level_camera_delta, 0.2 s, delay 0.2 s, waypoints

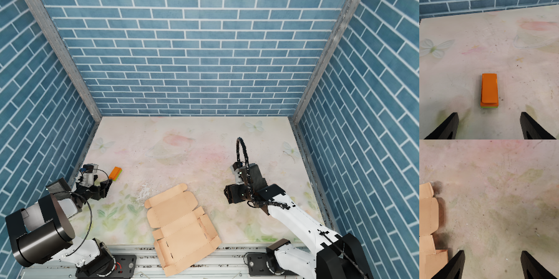R 108 794 371, -37 82 44, 91 22 35, 65. L -450 824 432, 25 48 84, 96 -2 -27, 70. Camera 889, 1 78 63, 100 -2 0

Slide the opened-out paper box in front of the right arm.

R440500465481480509499 L500500499499500501501
